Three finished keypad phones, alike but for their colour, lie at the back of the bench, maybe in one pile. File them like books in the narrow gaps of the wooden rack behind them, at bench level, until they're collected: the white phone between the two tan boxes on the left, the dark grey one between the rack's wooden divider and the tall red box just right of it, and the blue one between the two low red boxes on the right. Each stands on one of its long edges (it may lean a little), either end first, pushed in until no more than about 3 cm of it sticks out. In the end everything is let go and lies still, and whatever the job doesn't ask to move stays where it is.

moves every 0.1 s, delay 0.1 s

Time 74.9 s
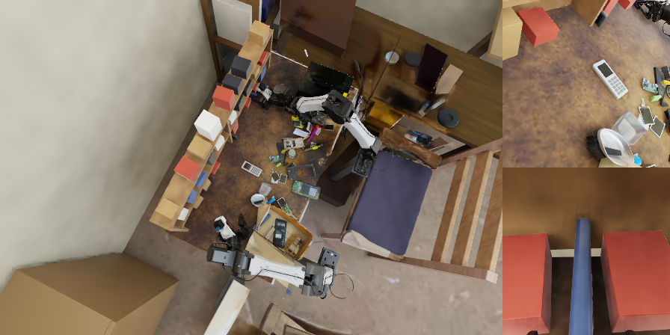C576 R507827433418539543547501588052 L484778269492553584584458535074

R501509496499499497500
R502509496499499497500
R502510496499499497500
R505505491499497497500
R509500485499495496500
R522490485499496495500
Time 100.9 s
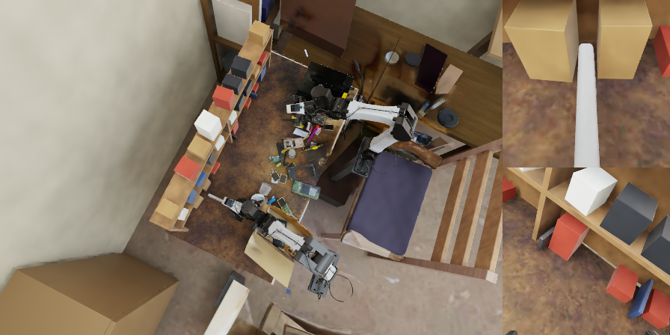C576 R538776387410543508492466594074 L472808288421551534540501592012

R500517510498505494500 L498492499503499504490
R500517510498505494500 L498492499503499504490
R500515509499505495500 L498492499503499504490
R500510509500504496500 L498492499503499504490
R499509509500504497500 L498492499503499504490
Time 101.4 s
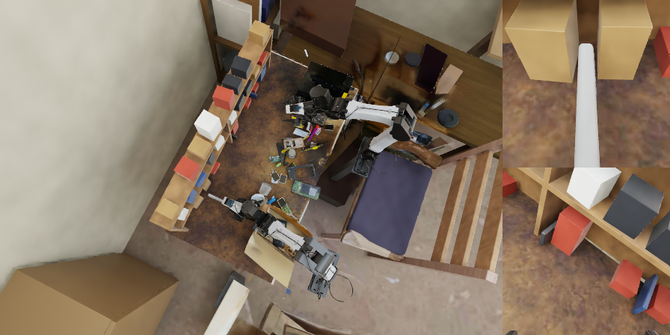C576 R538778387411545507491467594074 L472808288421551534540501592012

R499509509500504497500 L498492499503499504490
R499509509500504497500 L499493499502499503490
R499509509500504497500 L499493499
R499509509500504497500 L499494499
R500508508500504497500 L499495499
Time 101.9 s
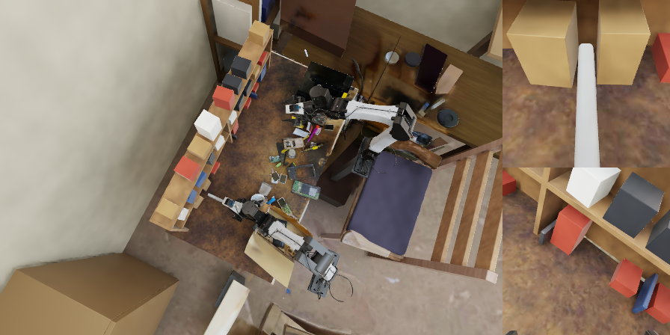C576 R538779387411546508492468594074 L472807288420548535540500592012

R500504505500503498500 L499495498
R500501503 L499496498
R500499502 L499496498
L500496499
L500496498
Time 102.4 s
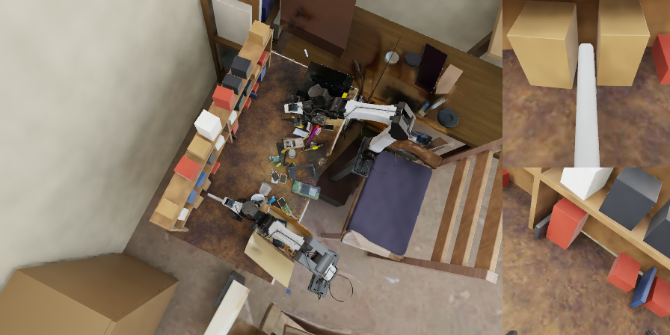C576 R538780389412547510493468594074 L472807288419548535540500592012

L500496498
L500496498
L500496498
L499496498
L499495499
L499495499
L499495499
L492491500501500502490
L486488502502502504490
L478491508503505505490
L471494514503508506490
L465502515503507506490
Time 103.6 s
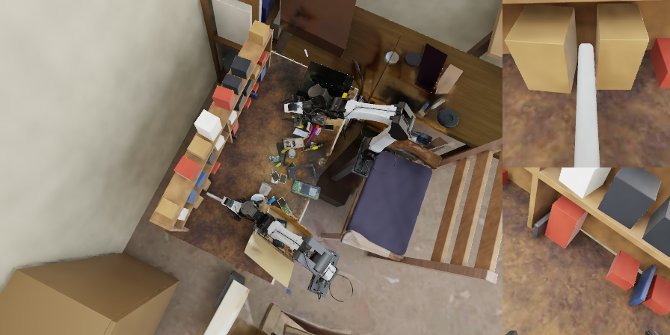C576 R538780389413548510494468594074 L469807289419546537541500591012

L464508516502506506490
L463512519503504506490
L463514520503503506490
L472505515502502505490
L473503513502502505490
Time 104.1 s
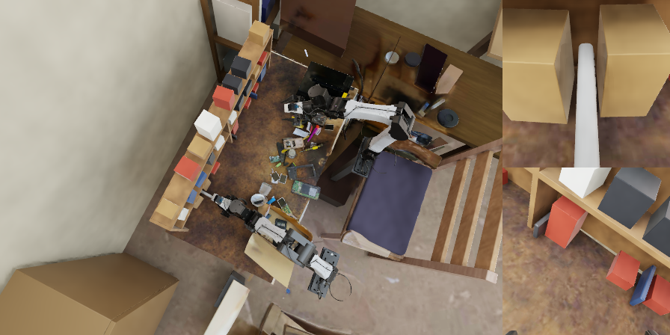C576 R538780389413548510494468594074 L457816295419543540544500590012

L474501512503502505490
L475500511503501505490
L479506507502501504490
L483507505
L485502505502500503490
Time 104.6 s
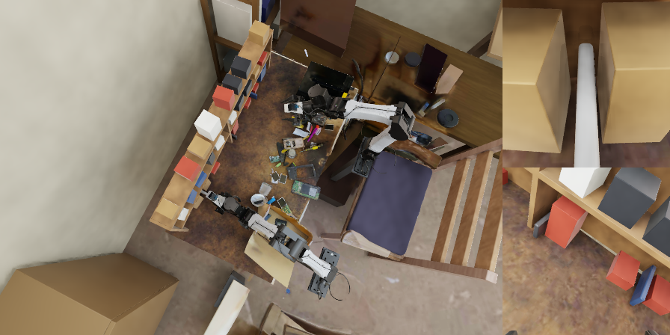C576 R538780389413548510494468594074 L450821298418540541545500589012

L487501504502500503490
L489499504502500502490
L490499505
L492501504
L495502502501500501490
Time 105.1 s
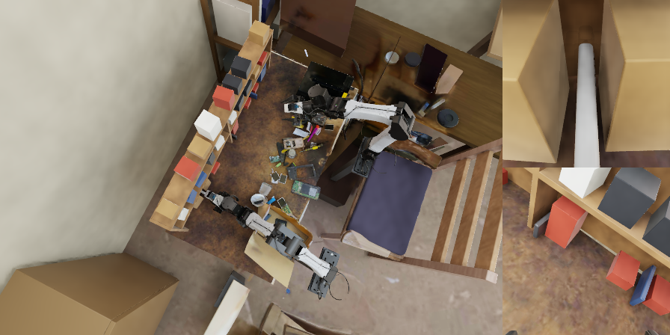C576 R538780389413548510494468594074 L447824300418540541545500589012

L497503502
L497502502501499500490
L497501502
L497501502
L497501501
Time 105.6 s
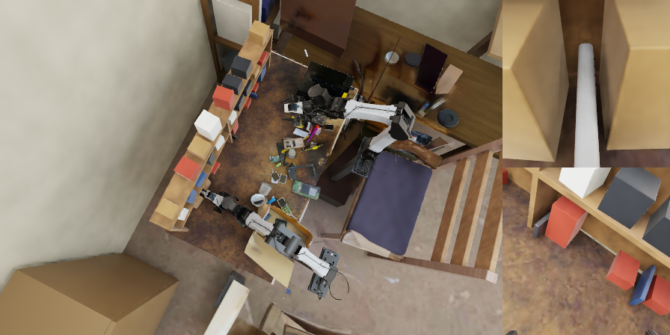C576 R538780389413548510494468594074 L447826300418540541544500590012

L497501501
L497501501
L497501501
L497501501
L497501501
L498501500
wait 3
L500501501499500500540
L500501501499500500540
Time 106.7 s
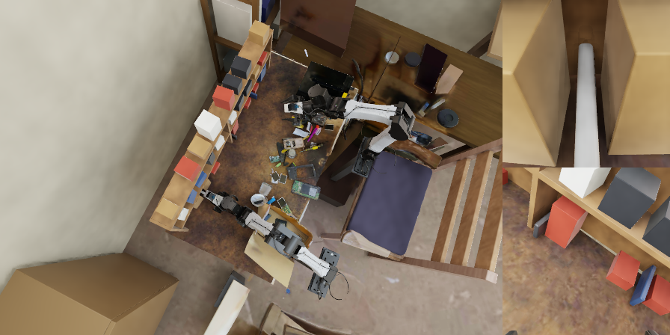C576 R538780389413548510494468594074 L446826300417539540544499590016

L500501500499500500531
L501502499
L501503499
L501503499
L501503499
L505497498499501500500
L510491496498501501500
L520481492499501500500
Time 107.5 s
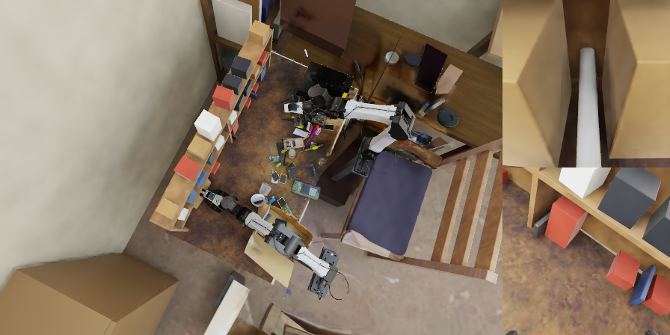C576 R538780389413548510494468594074 L446826300417539540543499590052

L529470488499500498500
L533448486500500498500
L536437486500500496500
L538438485498500493500
L539446482496500490500
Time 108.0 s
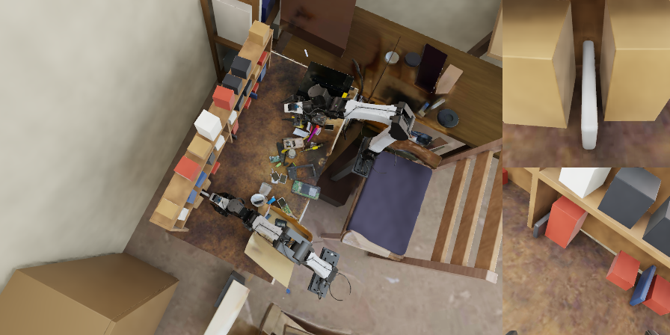C576 R538780389413548510494468594074 L456815295418543539543499590052

L528463484495500492500
L518479487495501494500
L512497491495501495500
L510505493496501495500
L509501495497501497500
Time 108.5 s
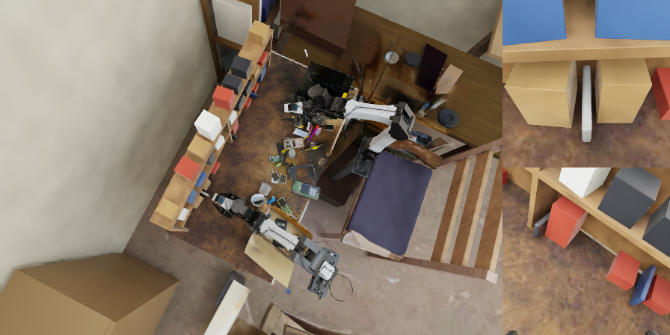C576 R538780389413548510494468594074 L462801292420546539543499590052

L508498496498501498500
L507498496
L507497496
L507497496
L507497496
L507497496
L507497496
L507496497
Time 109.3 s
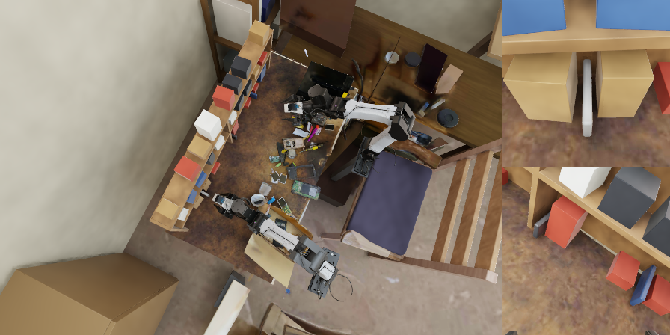C576 R538780389413548510494468594074 L462802291421548538543499590052

L505495498
L503494500
L502497500
L502498500
L501497500
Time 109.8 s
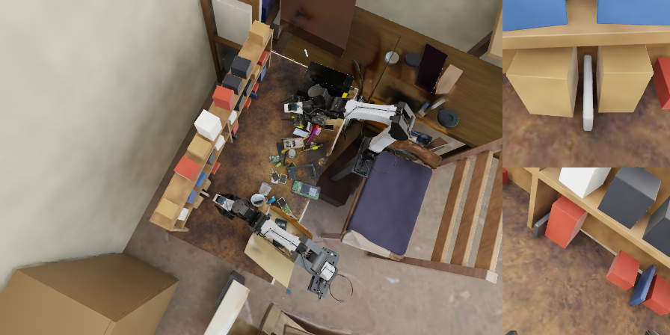C576 R538780389413548510494468594074 L463802291421549538543500590052

L501497500
L502497500
L502497500
L501497500
L501497500
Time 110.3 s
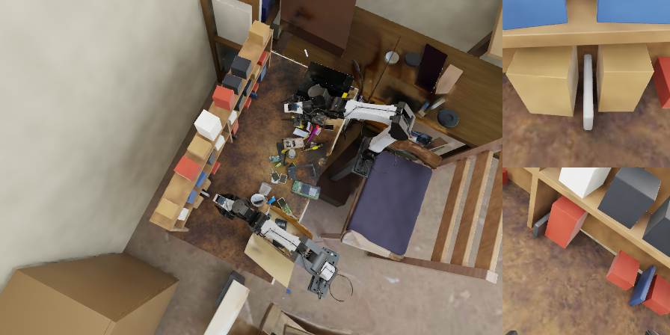C576 R538780389413548510494468594074 L463802291421549538543500590052

L501497500
L501496501
L501497501
L501497501
L501496500
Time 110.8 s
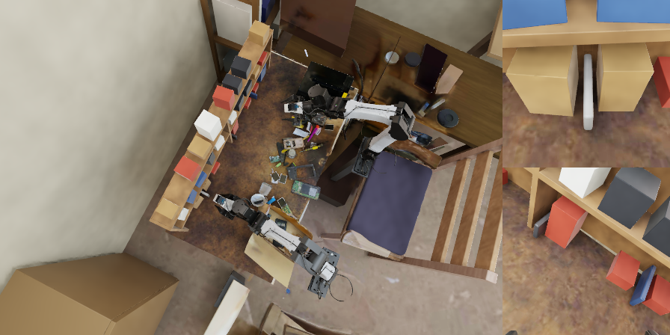C576 R538780389413548510494468594074 L463802291421549538543500590052

L501497500
L501497500
L501497500
L501497501
L501497501
L501497500
L501497500
done
